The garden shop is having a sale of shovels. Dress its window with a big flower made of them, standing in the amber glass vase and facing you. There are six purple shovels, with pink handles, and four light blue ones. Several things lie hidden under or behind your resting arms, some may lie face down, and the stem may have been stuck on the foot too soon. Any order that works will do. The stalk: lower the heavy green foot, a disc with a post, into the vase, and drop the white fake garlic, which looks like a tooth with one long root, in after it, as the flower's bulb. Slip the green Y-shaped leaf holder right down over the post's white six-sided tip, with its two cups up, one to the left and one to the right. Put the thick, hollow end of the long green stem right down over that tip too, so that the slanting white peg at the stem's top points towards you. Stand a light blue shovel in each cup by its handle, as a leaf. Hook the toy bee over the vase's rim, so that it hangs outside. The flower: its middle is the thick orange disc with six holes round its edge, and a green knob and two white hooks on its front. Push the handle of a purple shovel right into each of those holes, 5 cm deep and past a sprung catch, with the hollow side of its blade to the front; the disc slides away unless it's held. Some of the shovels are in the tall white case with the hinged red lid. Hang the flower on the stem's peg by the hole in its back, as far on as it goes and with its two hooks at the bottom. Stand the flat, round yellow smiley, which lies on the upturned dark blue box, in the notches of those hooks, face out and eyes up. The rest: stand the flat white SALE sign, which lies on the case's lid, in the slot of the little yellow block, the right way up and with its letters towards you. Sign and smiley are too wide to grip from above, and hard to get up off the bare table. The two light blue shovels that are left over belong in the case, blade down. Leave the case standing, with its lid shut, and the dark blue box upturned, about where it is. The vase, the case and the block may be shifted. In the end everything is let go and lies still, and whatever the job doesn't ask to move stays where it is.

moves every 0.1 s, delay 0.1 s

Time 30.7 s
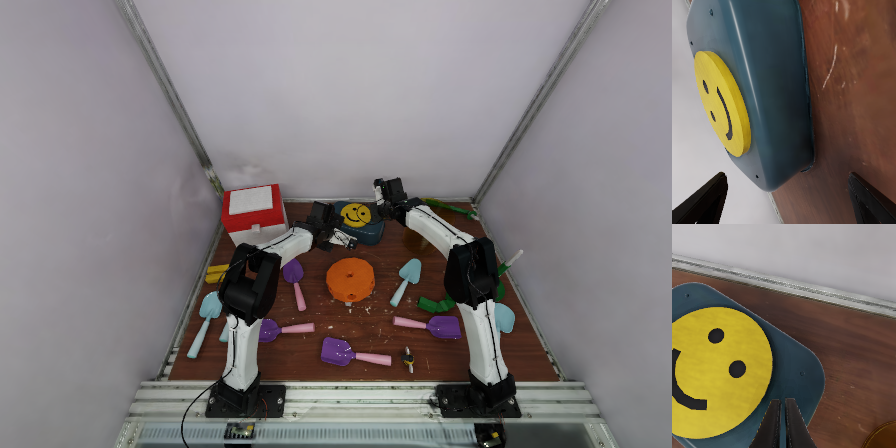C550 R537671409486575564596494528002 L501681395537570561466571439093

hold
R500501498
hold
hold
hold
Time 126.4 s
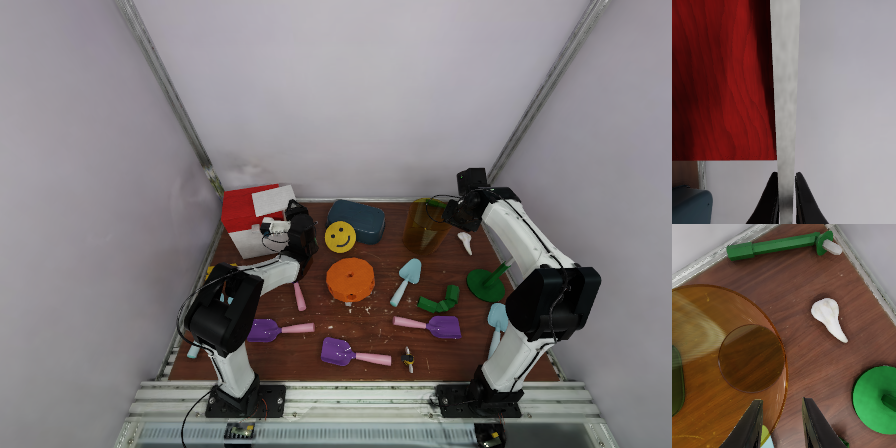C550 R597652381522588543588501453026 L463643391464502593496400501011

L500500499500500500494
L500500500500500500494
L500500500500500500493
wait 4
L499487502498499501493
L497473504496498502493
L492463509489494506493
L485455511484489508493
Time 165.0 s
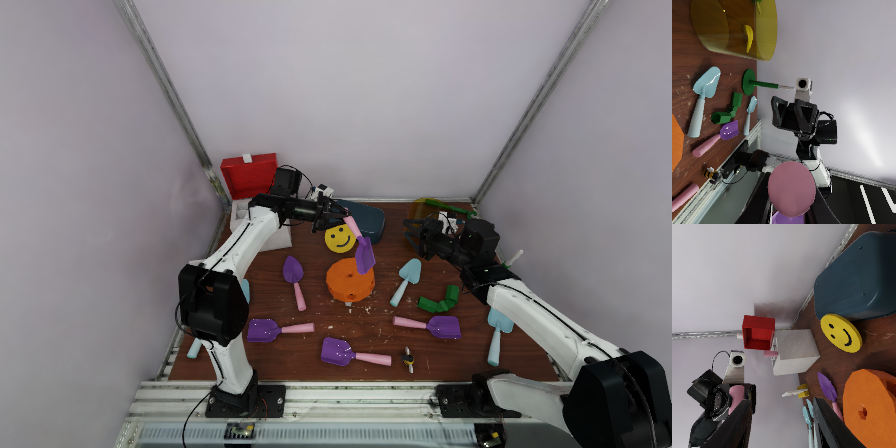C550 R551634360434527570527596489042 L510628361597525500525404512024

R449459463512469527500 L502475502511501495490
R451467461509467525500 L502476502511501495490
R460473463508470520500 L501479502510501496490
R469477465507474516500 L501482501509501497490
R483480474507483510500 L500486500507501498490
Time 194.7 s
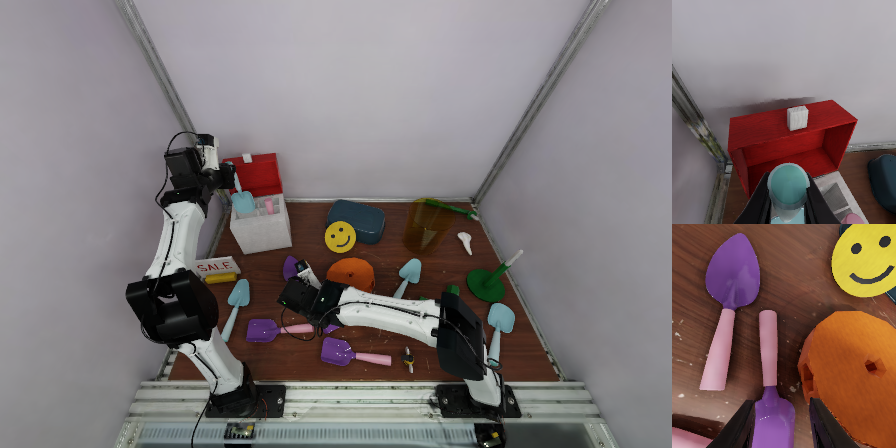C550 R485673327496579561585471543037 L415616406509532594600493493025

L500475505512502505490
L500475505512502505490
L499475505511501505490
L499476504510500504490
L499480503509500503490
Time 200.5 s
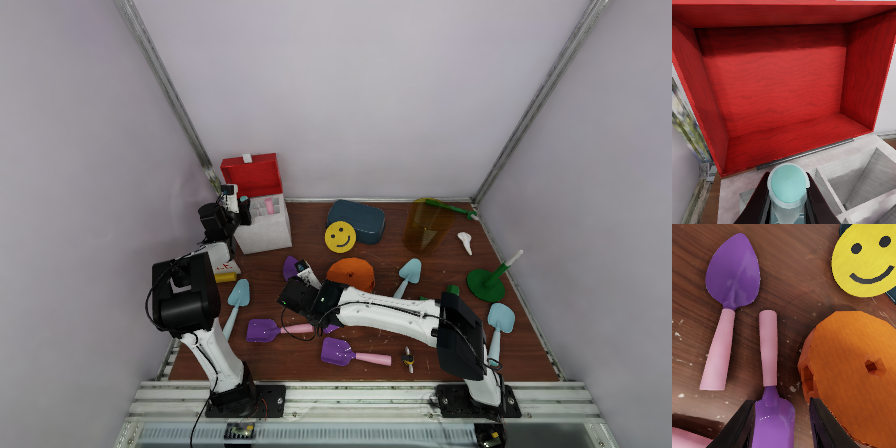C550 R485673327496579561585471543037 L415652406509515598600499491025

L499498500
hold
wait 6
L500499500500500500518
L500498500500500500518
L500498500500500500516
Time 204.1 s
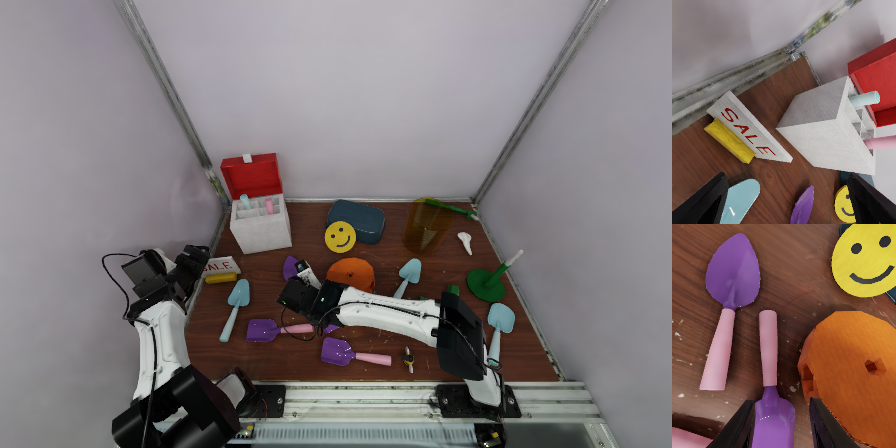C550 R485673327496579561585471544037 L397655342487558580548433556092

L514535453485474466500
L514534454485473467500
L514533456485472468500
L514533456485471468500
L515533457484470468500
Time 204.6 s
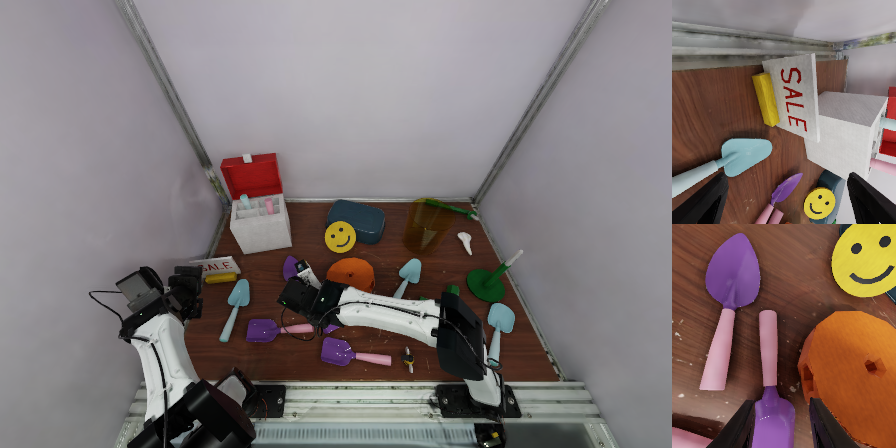C550 R485673327496579561585471544037 L401664325490573568498432573092

L515532459484470469500
L516532461484470470500
L516531461484469470500
L516530462483468471500
L515528463483468472500
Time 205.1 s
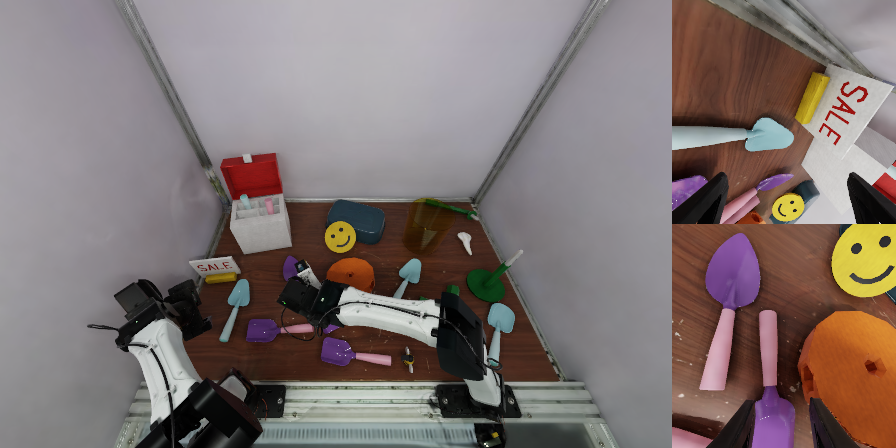C550 R485673327496579561585471544037 L405671315495583555452450572092

L515529465482467472500
L515530465481467472500
L515530467480467472500
L515528468480466473500
L514524471481470477500
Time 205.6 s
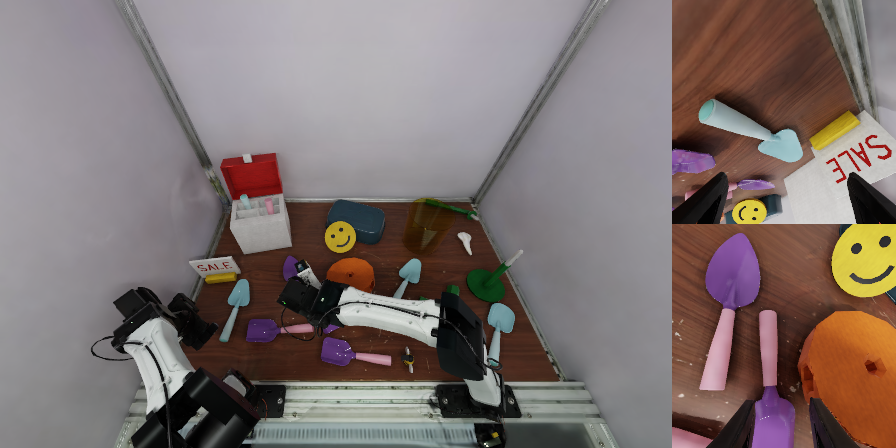C550 R485673327496579561585471544037 L407677308502591542418477553092

L513520474483474481500
L512514478486482486500
L511511481489489490500
L511508483491493492500
L510507485492495493500
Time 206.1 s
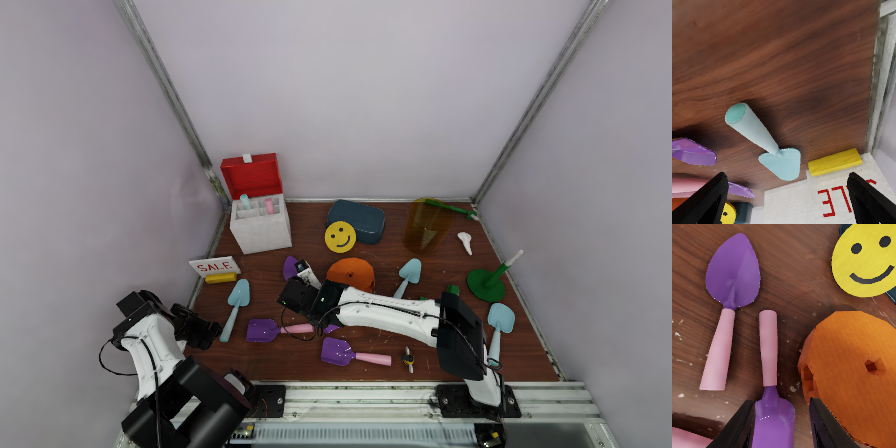C550 R485673327496579561585471544037 L408681304507594534406494534092

L511507485493497494500
L511507485493497494500
L510506487494498495500
L509505490495499496500
L507504493497500497500
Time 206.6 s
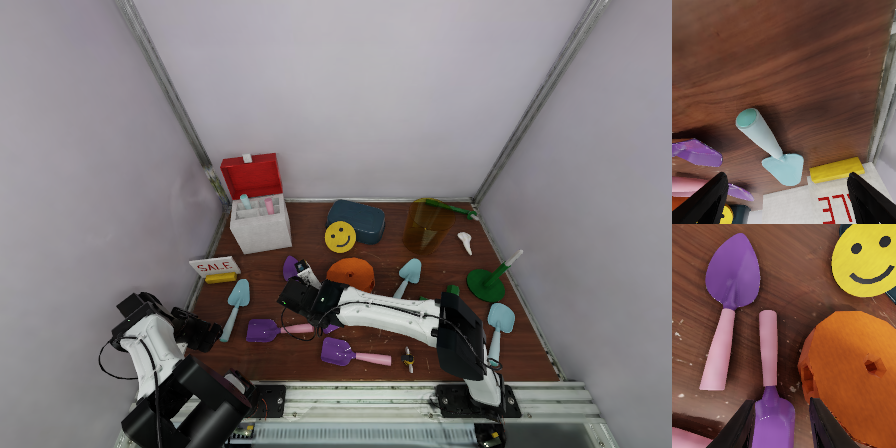C550 R485673327496579561585471544037 L409682302509595531405499531092

L505503496
L503502498
hold
hold
hold
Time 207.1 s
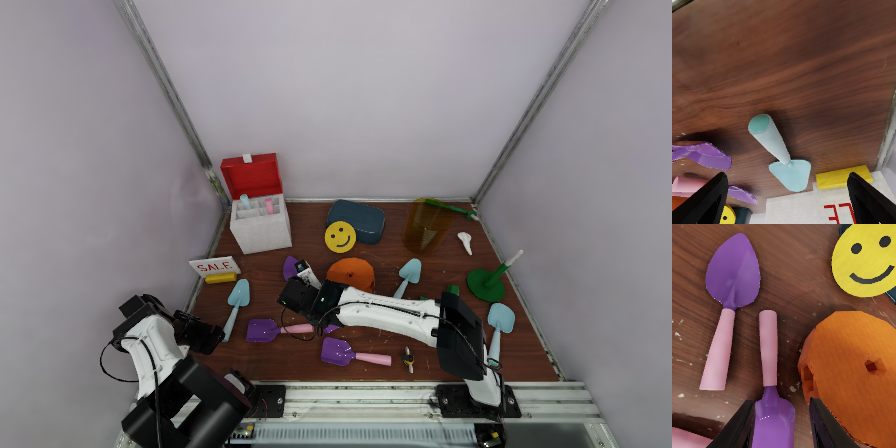C550 R485673327496579561585471544037 L411682300511595528405502531092

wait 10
L499509501
L500519502500499501500
L500525504
L499524506
L496520508
L496517508
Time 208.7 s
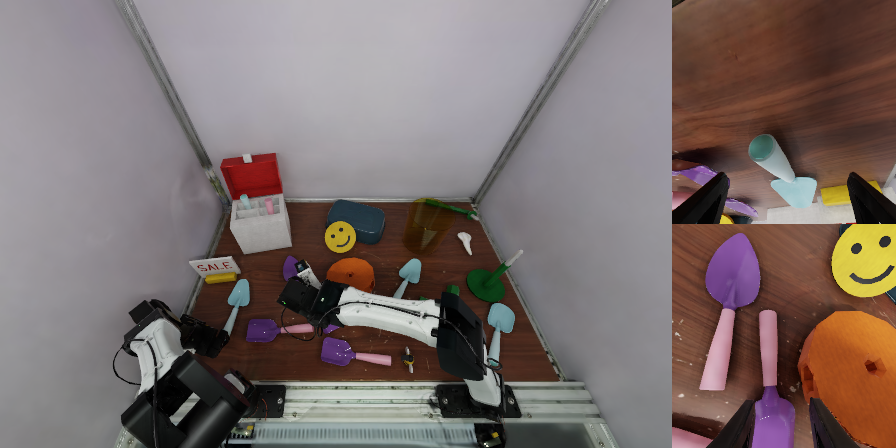C550 R485673327496579561585471544037 L412690300512595528405502531092

L496513507
L497511507
L498510506
L499510506
L500510505
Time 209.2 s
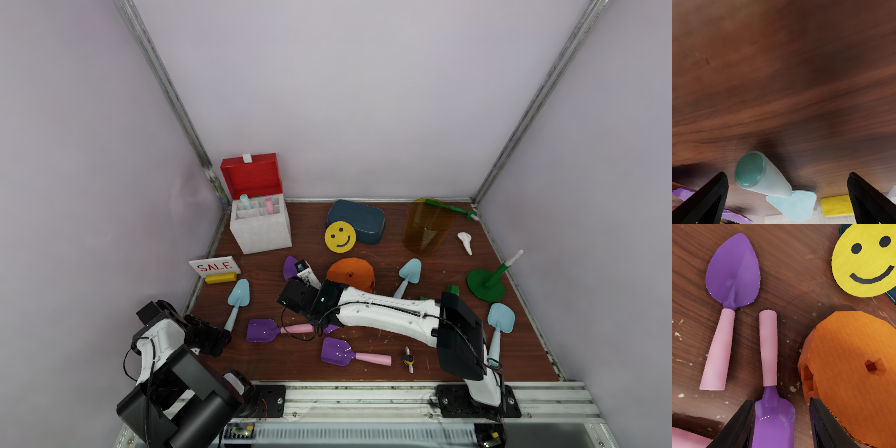C550 R485673327496579561585471544037 L411694302510595529405501531092

L500510505
L500508504
L500506503
L500503502
L500503501
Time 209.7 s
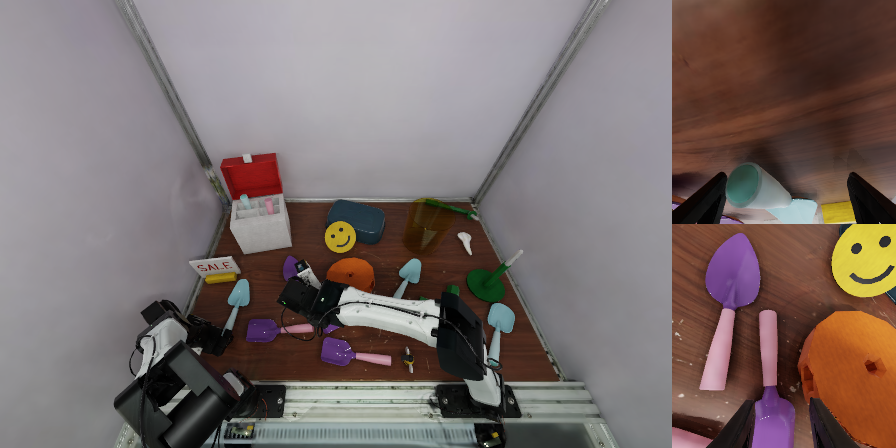C550 R485673327496579561585471544037 L411697303510595530405500531092

L501503501
L501503501
L501502500
hold
L500500500500499500460
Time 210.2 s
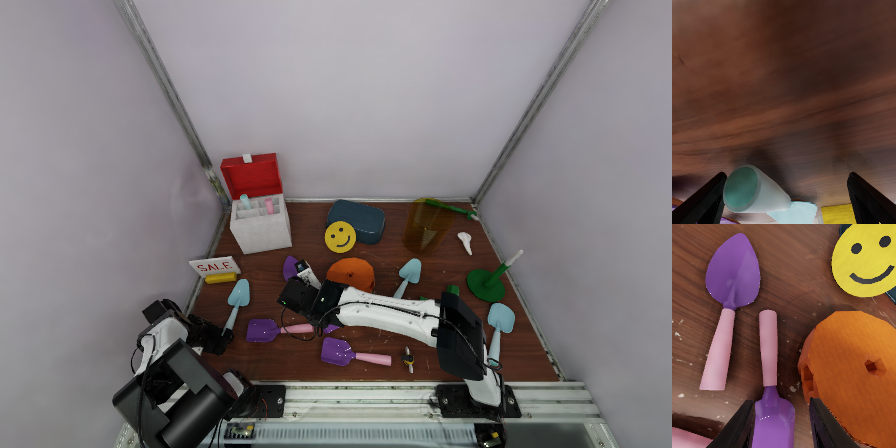C550 R485673327496579561585471544037 L411698303510595529405501530092

L500500500500500500460
L500500500500500500460
L500500500500500500460
L501500500500500500460
L501500500500500500475
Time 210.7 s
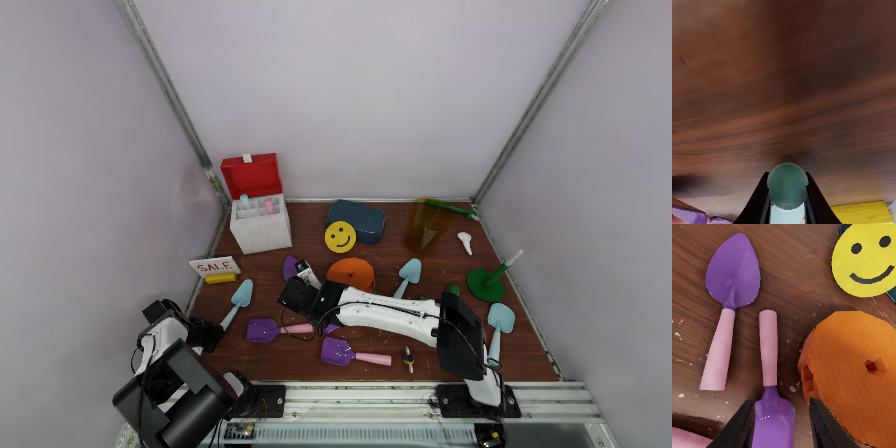C550 R485673327496579561585471544037 L411698303510595529404501530025

L501500500500500500477
L500500500500500500477
L500500500500500500477
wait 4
L500486501500501500490
L499472501500502501490
L495455508503510507490
L490444515506518512490
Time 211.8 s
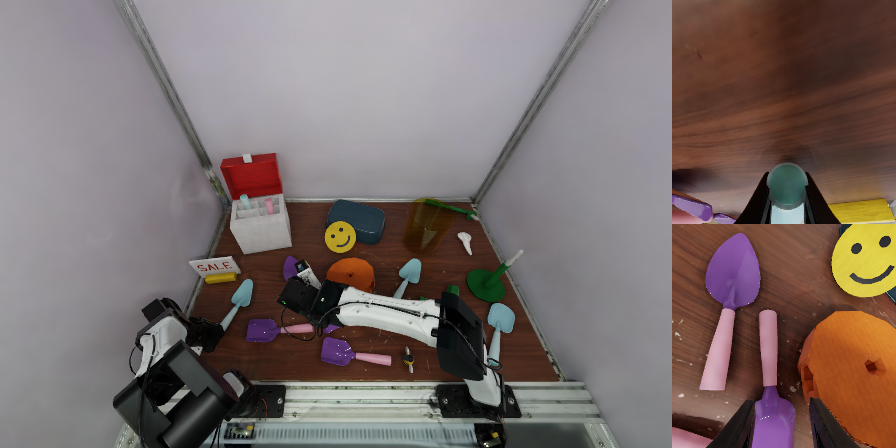C550 R485673327496579561585471544037 L411694303510595528405501530024

L491444519506526516490
L492448518505530518490
L494452518505532520490
L493451519505533522490
L493450521506533524490
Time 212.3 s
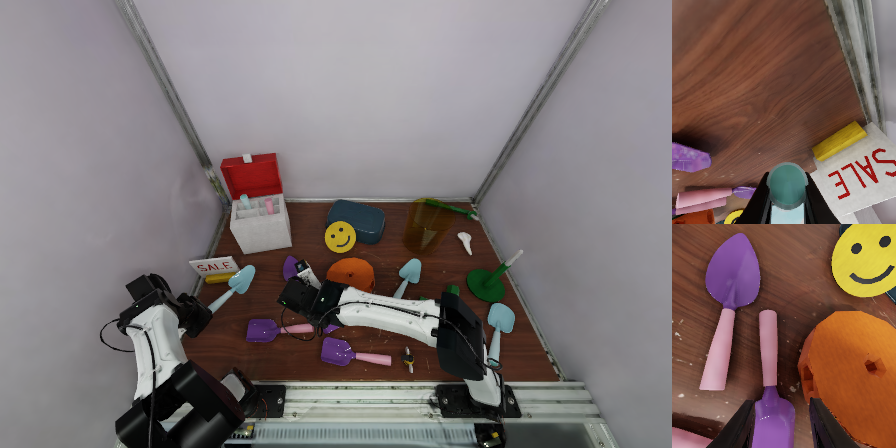C550 R485673327496579561585471544037 L407676311500594535420479557024

L492448523506533525490
L492448524507533526490
L492448525507533527490
L492448528507533528490
L493448529506532529490
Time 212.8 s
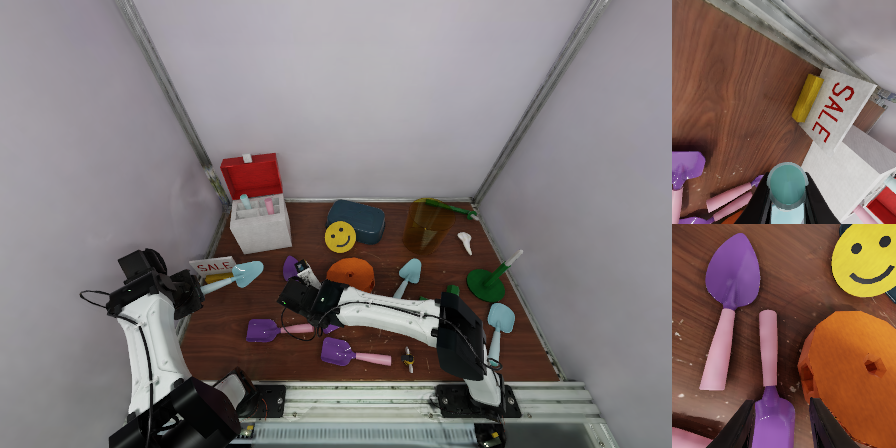C550 R485673327496579561585471544037 L405661319491590542453459578024

L493448532506532530490
L492450534506531530490
L492450537507530531490
L493449540508529531490
L493446545509529533490
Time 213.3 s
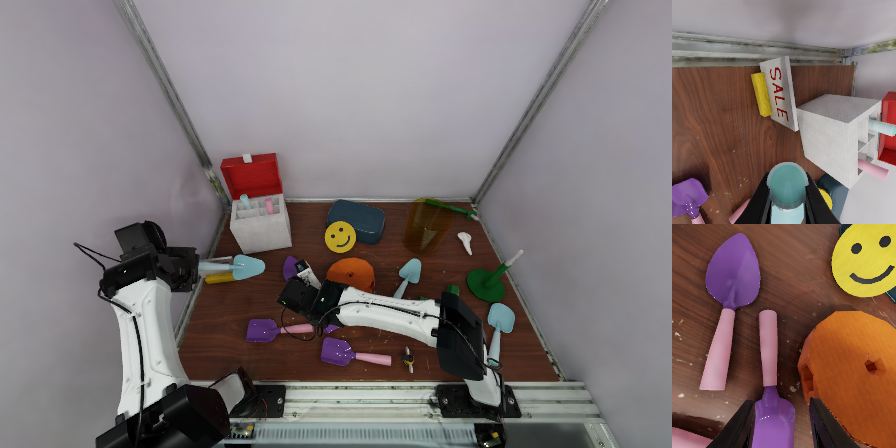C550 R485673327496579561585471544037 L404645330483583553500446584024

L493444549510529534490
L494444553511528535490
L496445556512527536490
L498445560513526536490
L500444563514525537490
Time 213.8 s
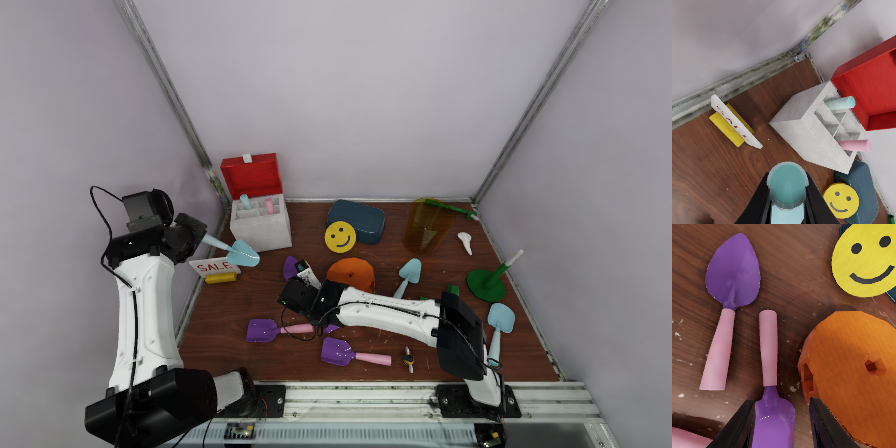C550 R485673327496579561585471544037 L404629349479572566551451570024

L503444567516524537490
L506444570517524538490
L509447572518522537490
L511448573518521537490
L512452566518517534490
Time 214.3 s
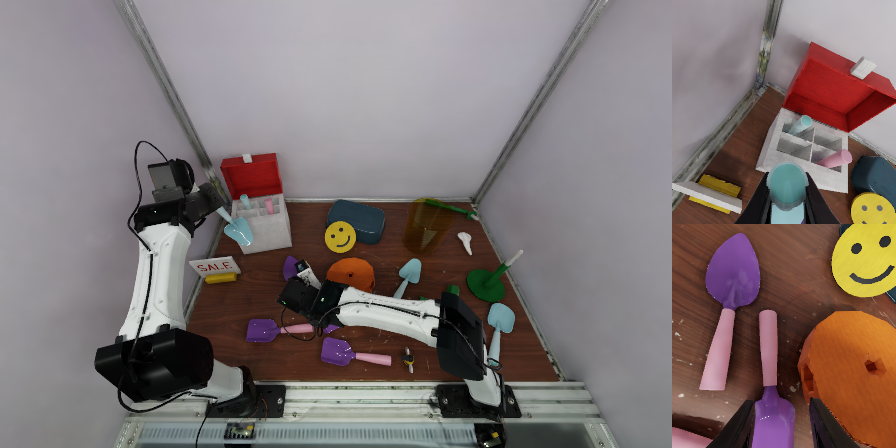C550 R485673327496579561585471544037 L409619375479557579585471544024

L512454559518514530490
L509459547517511525490
L507461539517508521490
L503472529515506516490
L501481524515504513490
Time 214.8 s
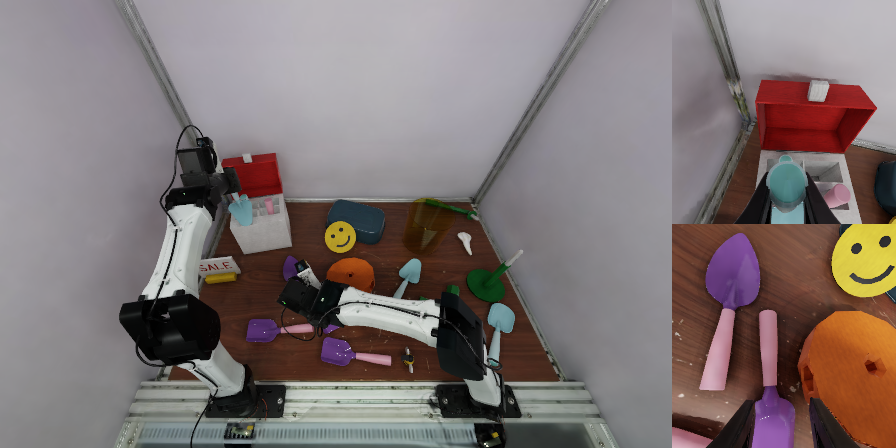C550 R485673327496579561585471544037 L416615393481545587597493525024

L497482518513502510490
L497485513510501507490
L497484509508500505490
L497484508508500504490
L497485508507500504490
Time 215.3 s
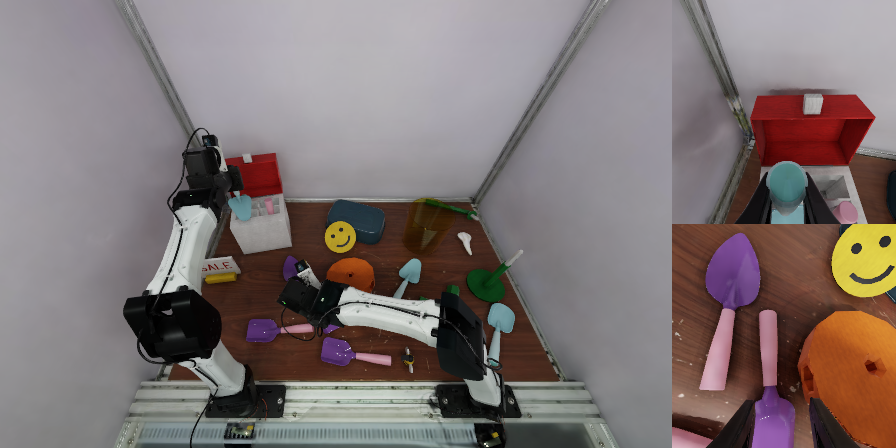C550 R485673327496579561585471544037 L416614397480538590597498522024

L498485507507500504490
L498486506506500503490
L499488505505500502490
L499492503504500501490
L499494502
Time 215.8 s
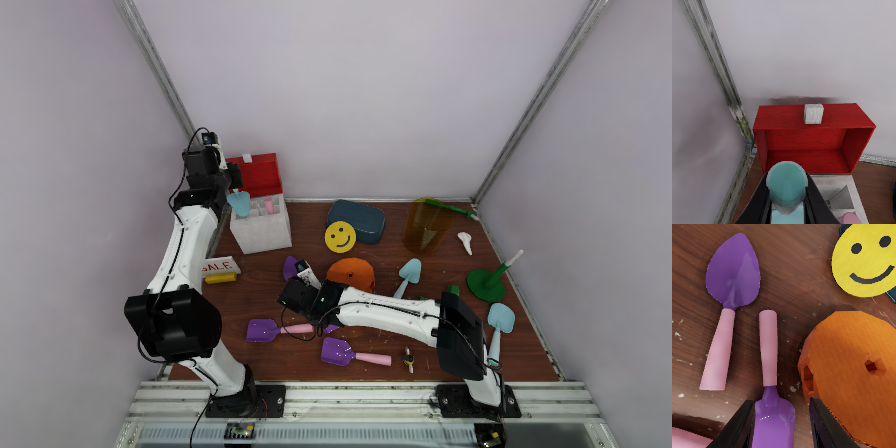C550 R485673327496579561585471544037 L416612399479534592598500522024

L500496500
hold
hold
hold
L500502499502501500490
L500504498504501499490
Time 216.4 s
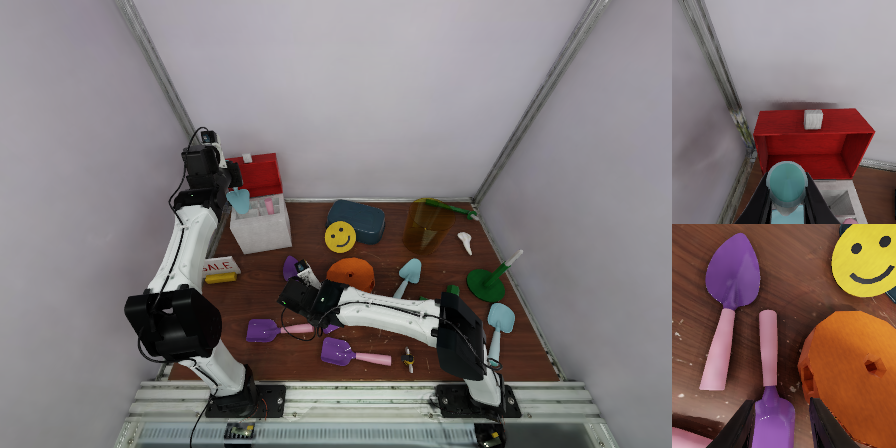C550 R485673327496579561585471544037 L415610399479531593598500522024

L501507498506501499490
L501503495508501498490
L501496492509501499490
L501490491509501499490
L502490490509501499490
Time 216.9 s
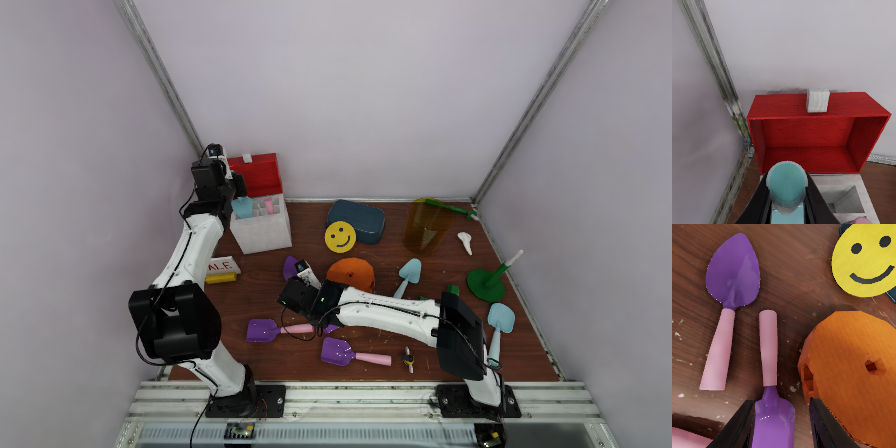C550 R485673327496579561585471544037 L415621400479532593597500522024

L502495491507501499490
L502504491506501499490
L502508491505501499490
L502511491505501499490
L502510491505501499490
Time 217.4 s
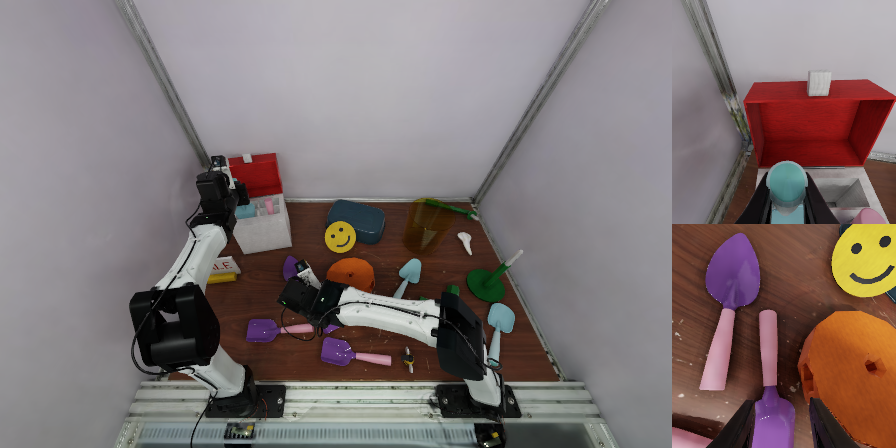C550 R485673327496579561585471544037 L416628398479529593598499522024

L501512492505500499490
L500517493504500499490
L499518494505500500490
L499518495505500500490
L499521497505500500490
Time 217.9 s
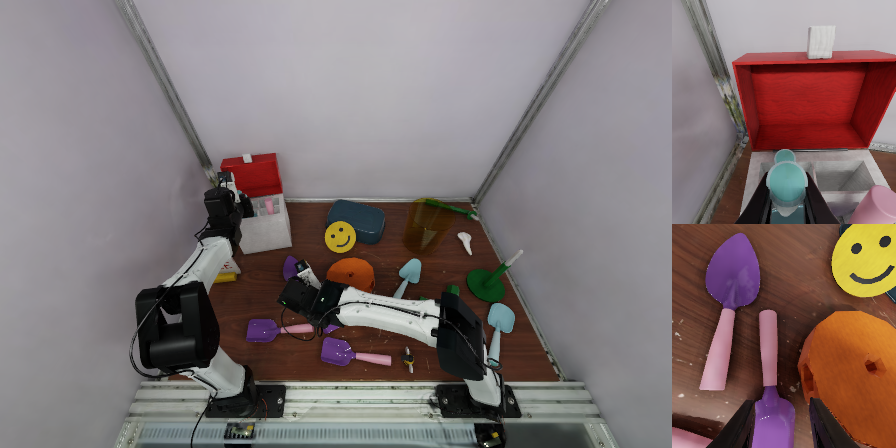C550 R485673327496579561585471544037 L417639396480528594598498521024

L499522498504500500490
L498518500
L498518501
L498515501
L498515500
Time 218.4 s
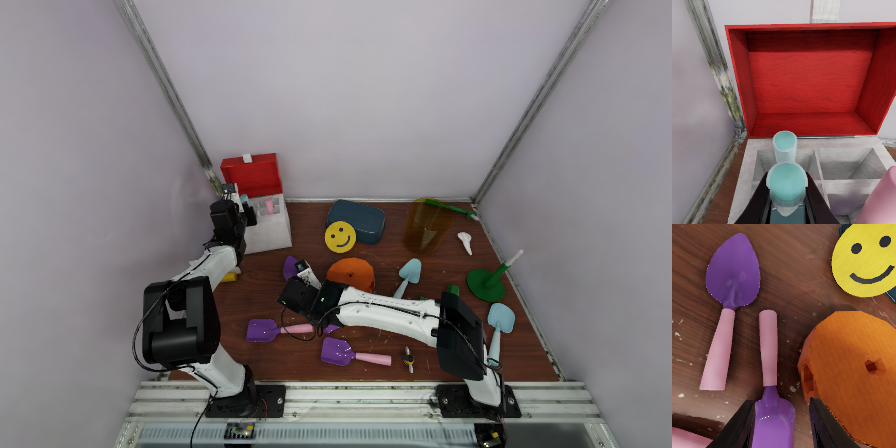C550 R485673327496579561585471544037 L417647395480526595598498521024

L499515499
L499512499
L499510499
L499511499
L499513499
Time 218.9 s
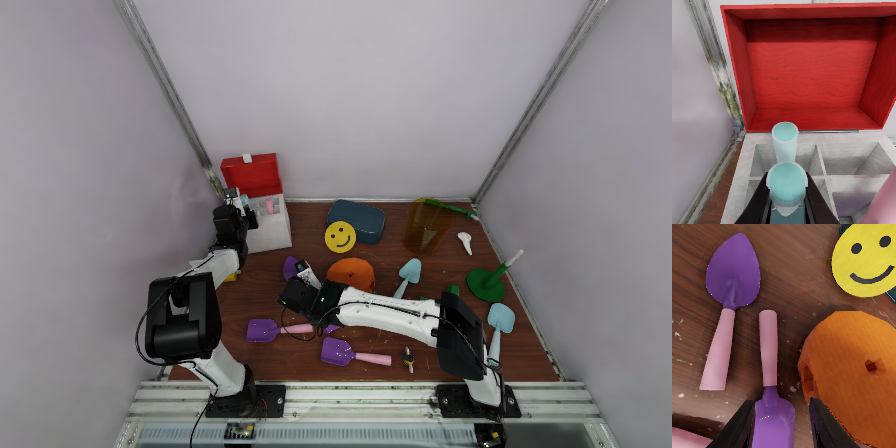C550 R485673327496579561585471544037 L417650395480524595598498521024

L499515499
L499512499
L499509498
L499506498
L499505498
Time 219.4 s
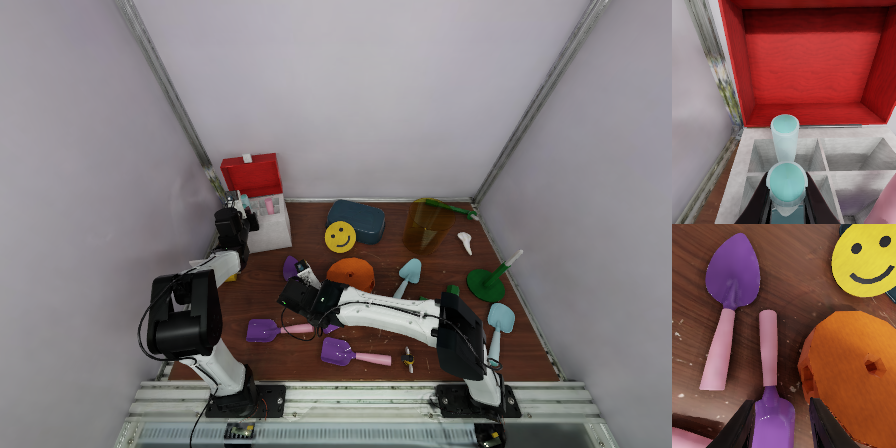C550 R485673327496579561585471544037 L417653395480524595598498521024

L499506498
L499506498
L500506498
L500504499
L500504499
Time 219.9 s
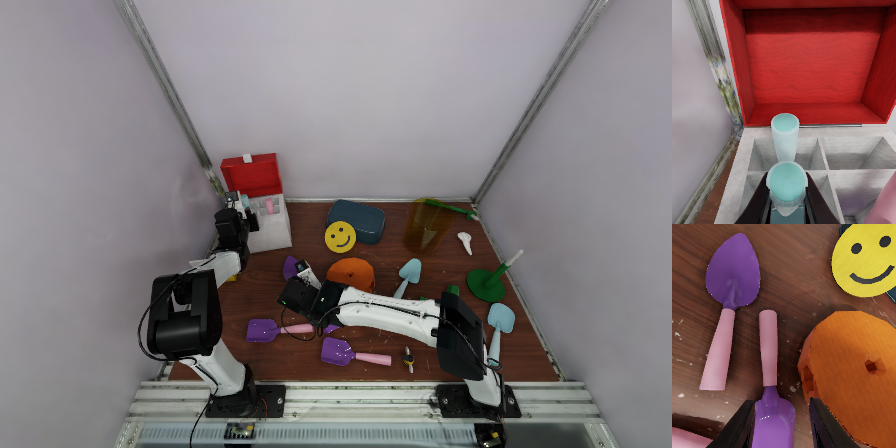C550 R485673327496579561585471544037 L417653395480523595598498521024

L500504499
L500504499
L501504499
L500504499
L500504499
L501504500
L501504499
L500504500
L500504499
L500504499
L500504499
L500504500
L501504500
L501504499
L500503500
L500504500
L501503500
L500503500498500499518
L500503499498500499518
L500503500499500499516
L499495501
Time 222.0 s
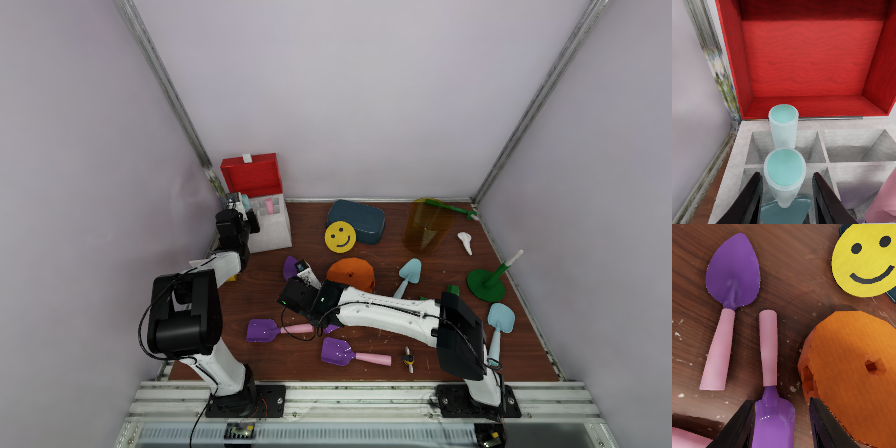C550 R485673327496579561585471544037 L417655395481526595598498521040

L499495501
L499495501
L501491489
L503487477
L507476472501499500508
L509463473501499500508
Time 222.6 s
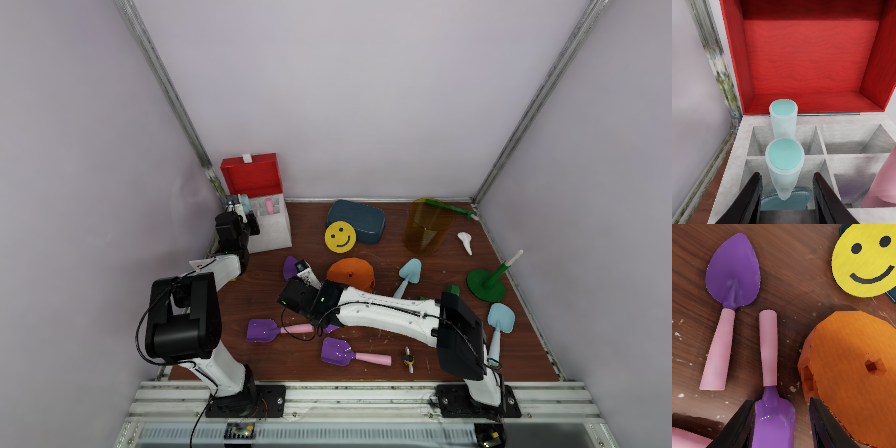C550 R485673327496579561585471544037 L418655391481527594598497521042

L517456485502499501505
L526454492504499501500
L535468497504498501500
L532475499505497501500
L525478499506495501500
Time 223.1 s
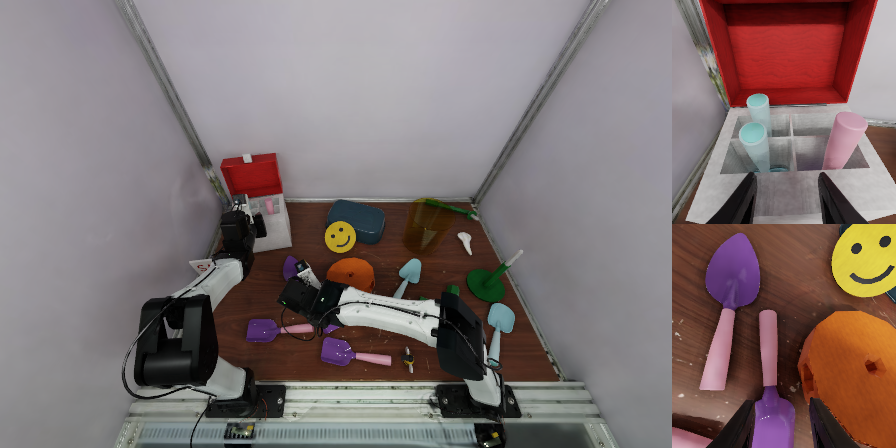C550 R485673327496579561585471544037 L428651386483532593598497519049

L516478499507495501500
L512479498507495501500
L509481498507495501500
L509482498507496501500
L507483498507496501500
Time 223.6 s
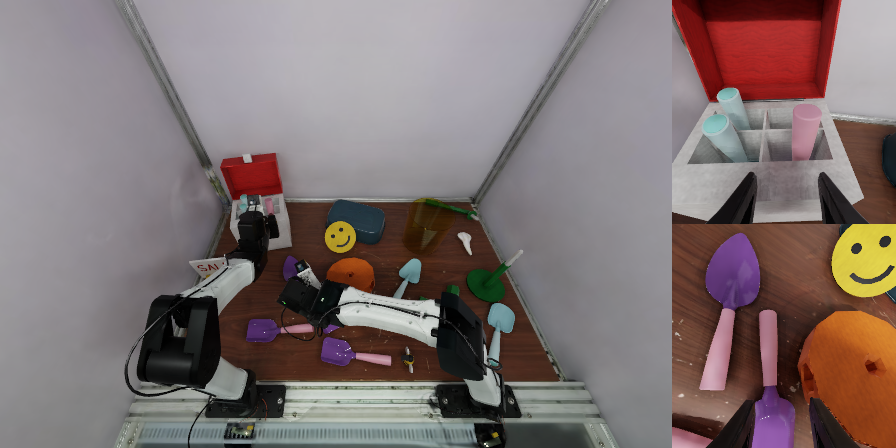C550 R485673327496579561585471544037 L436652385481532593598498520049

L506482499507496500500
L506481500508497500500
L507481500508497500500
L506482500508498500500
L504481501507498500500
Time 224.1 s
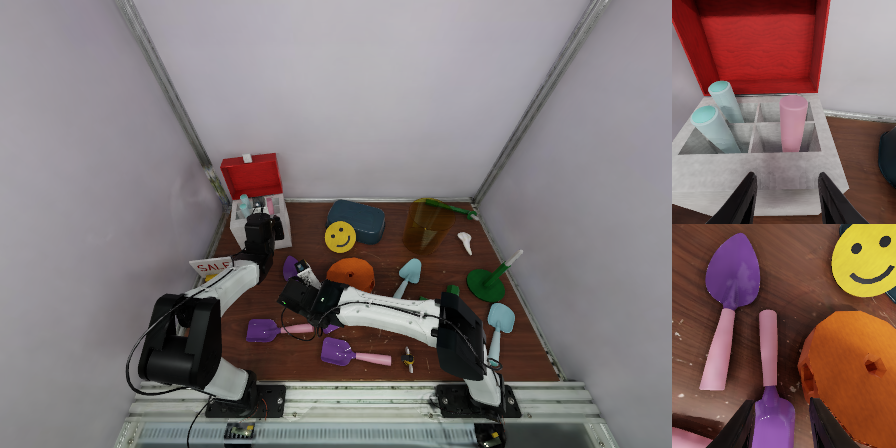C550 R485673327496579561585471544037 L440653384480532592598499521049

L501480502507498500500
L500479502507498500500
L501480502507498500500
L501480502507498500500
L501480502507498500500
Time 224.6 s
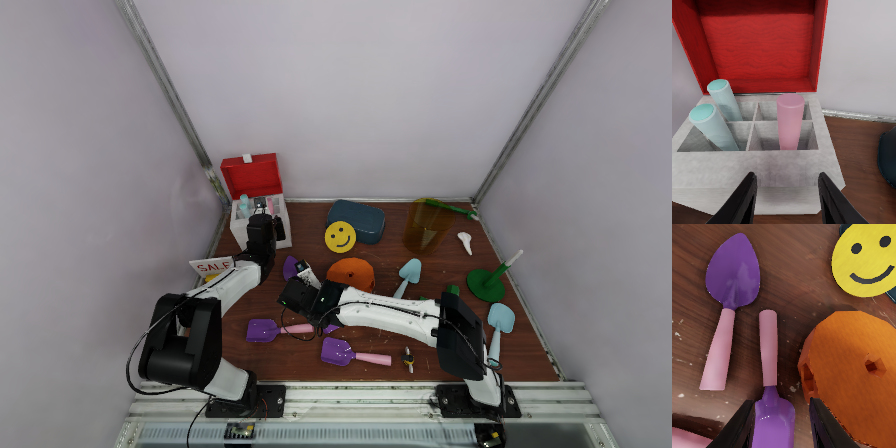C550 R485673327496579561585471544037 L440653384479532593597499522049

L499482502506499500500
L499485502505499500500
L500487501504500500500
L500490501
L500492500
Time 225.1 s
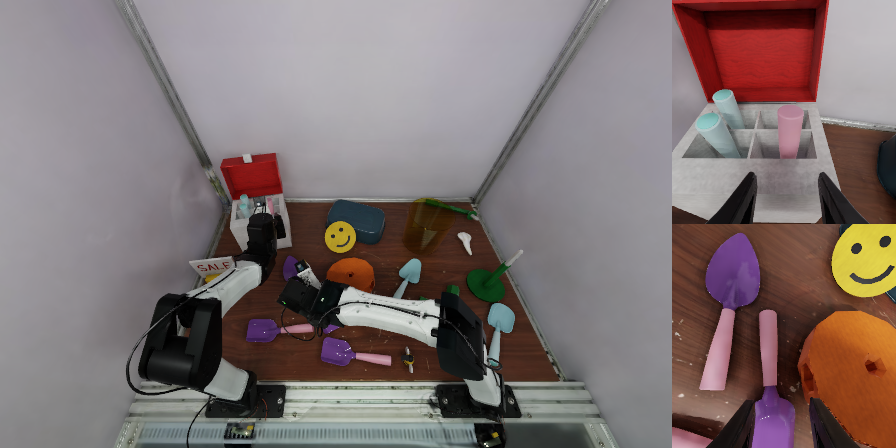C550 R485673327496579561585471544037 L440650385478528594597498524049

L500495500
L501498501
hold
hold
hold
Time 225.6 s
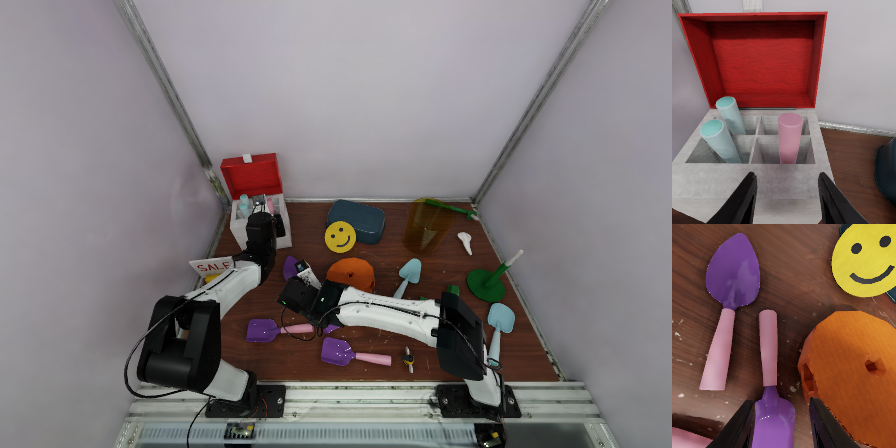C550 R485673327496579561585471544037 L440648385478526594597497524049

L500502500
L500502500
L500502500
L500502500
L500502500
L500502500
L500502500
L500502500
L500502500
L499504509498500501500
L498506518497500502500
L497510525496500502500
L496518525494501502500
L494522520493500502500
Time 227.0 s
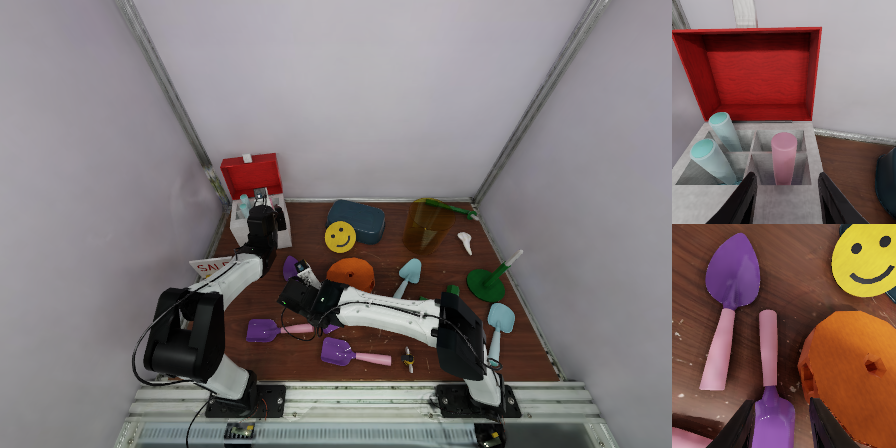C550 R485673327496579561585471544037 L441645390478524594597498523049

L495520516494500502500
L497516512495501501500
L497515510496501501500
L496514509497500501500
L496515510497500501500
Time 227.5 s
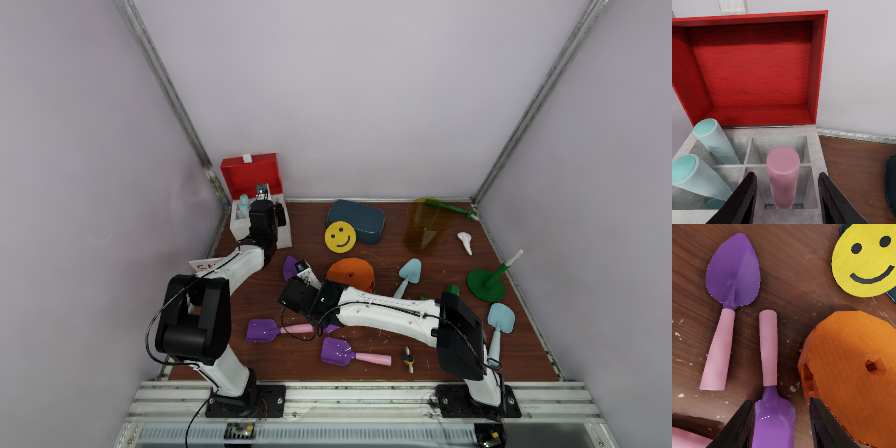C550 R485673327496579561585471544037 L440648396478527594597501522049

L496515510497500500500
L496514511
L496512509
L497512506
L498511503
